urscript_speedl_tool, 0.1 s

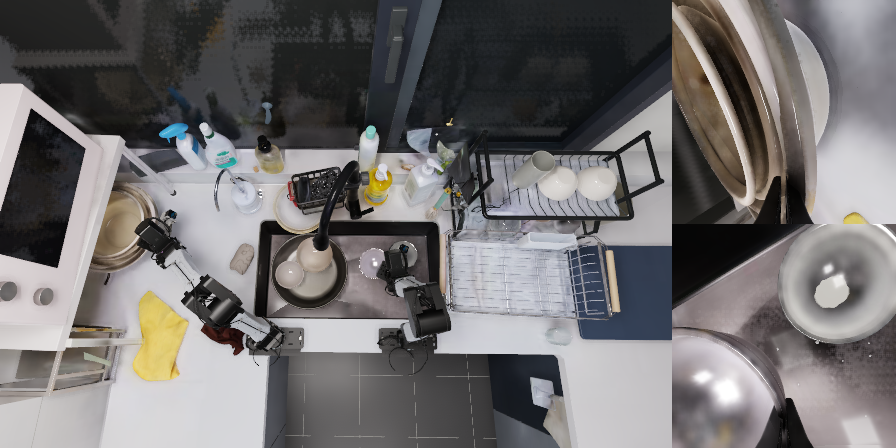R 186 1409 250, -6 93 36, 89 21 -40, 3. L -651 1207 317, -72 64 27, 59 77 -23, 6. Camera 1533, -1 96 29, 100 1 0

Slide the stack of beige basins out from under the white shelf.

speedl(in_tool([0.136, -0.086, -0.245, 0.03, -0.01, -0.38]), a=5) # right
rq_move(255) # right
speedl(in_tool([-0.015, 0.105, -0.121, -0.01, 0.01, 0.02]), a=5) # left
rq_move(255) # left
